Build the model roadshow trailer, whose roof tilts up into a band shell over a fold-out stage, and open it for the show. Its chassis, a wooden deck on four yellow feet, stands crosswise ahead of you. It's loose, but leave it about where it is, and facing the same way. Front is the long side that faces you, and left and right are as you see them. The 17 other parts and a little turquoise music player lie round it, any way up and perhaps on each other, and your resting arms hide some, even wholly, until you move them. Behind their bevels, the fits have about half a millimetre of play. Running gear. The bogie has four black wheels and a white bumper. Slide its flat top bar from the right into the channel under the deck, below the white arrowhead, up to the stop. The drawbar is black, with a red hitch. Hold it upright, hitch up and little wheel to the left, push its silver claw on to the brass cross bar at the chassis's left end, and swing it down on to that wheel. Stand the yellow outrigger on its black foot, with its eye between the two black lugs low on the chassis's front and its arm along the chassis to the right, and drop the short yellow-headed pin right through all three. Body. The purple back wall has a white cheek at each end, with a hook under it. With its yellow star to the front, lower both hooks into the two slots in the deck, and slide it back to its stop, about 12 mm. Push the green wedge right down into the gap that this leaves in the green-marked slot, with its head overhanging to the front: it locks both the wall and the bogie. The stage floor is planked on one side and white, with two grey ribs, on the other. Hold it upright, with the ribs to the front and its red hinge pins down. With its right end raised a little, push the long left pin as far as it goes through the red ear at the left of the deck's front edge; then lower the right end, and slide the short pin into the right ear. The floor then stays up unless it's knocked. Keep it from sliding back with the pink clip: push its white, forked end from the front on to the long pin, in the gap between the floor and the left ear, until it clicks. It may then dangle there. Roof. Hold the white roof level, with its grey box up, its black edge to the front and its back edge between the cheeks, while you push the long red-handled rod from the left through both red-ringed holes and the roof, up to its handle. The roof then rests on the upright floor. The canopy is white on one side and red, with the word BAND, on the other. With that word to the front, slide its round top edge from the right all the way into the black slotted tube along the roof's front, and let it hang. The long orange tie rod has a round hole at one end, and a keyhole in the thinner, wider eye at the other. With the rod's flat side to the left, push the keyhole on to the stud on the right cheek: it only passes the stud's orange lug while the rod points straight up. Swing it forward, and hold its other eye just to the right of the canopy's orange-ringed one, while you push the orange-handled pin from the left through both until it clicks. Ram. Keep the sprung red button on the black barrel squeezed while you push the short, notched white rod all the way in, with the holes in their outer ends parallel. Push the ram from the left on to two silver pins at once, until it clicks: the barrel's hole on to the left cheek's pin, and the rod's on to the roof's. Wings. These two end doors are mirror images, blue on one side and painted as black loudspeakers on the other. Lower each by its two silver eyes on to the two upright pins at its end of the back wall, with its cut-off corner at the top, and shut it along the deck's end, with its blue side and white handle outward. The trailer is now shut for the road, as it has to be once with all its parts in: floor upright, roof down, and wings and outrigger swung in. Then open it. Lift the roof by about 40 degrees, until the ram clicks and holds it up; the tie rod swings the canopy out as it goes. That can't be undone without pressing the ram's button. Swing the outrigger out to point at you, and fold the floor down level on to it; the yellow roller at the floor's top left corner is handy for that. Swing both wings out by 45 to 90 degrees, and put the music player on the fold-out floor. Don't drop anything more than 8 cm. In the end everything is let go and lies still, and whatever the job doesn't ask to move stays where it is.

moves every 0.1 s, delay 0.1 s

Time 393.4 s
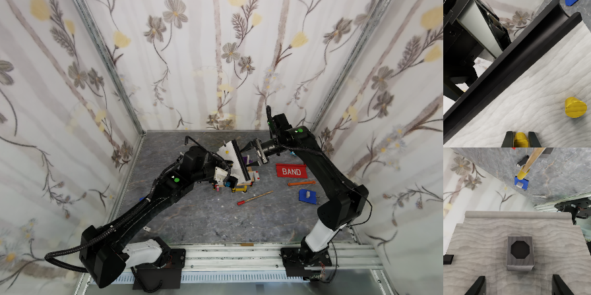C551 R519648353415551490536545418055 L511650350577539551485589456014

R492510503
R492510503
R493509503
R494509502 L499500502
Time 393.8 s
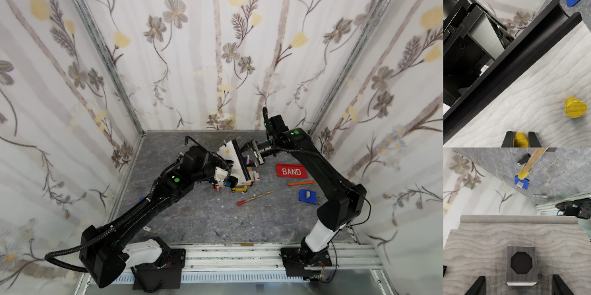C551 R516649353414551490536545418055 L511649350577538551485589457014

R495510502499502498500
R497509502498502498500
R498507502499502498500
R499507502499502498500
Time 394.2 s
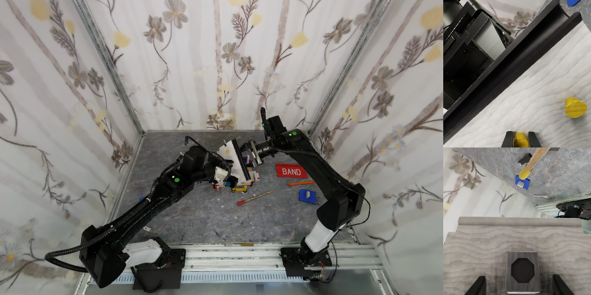C551 R514650353414550490536545418055 L511649350577538551485589456014

R499507501499502498500
R500508501498502498500
R500507501498502498500
R500507501498502498500
